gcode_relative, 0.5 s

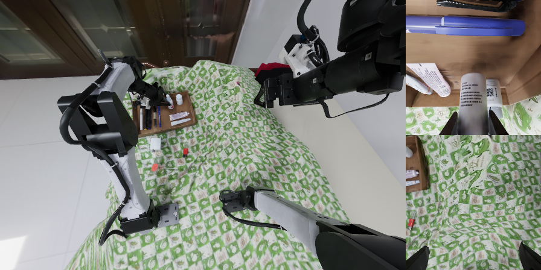R 278 -233 326, 46 1 -89, 0 -100 -1, 92. L 503 101 88, 11 -59 -80, 99 8 7, 29. Camera 89 17 568, 39 -13 -91, -15 -99 7

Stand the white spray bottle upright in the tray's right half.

T1 G91 G1 X0.0 Y0.0 Z0.0 A0.0 B0.0 C0.0 S91.8
T2 G91 G1 X-2.1 Y-2.8 Z-26.3 A0.7 B1.1 C-0.2 S19.4
